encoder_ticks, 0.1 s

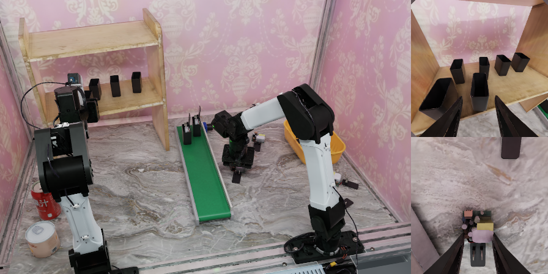R joints 30 111 71 -38 16 50, 360 -155 19, 30 -14 -94, -39 -92 1, 48. L joints 6 86 56 19 11 2, 475 323 261, 98 -8 -19, -8 -100 0, 56. Camera -587 152 852, 80 -16 -58, -20 -98 0
2388,3308,2851,1616,2227,2619,48,2120,3022,2680,2264,2169,2071,56

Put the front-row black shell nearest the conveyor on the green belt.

2388,3296,2858,1597,2227,2619,41,2111,3051,2691,2282,2152,2068,56
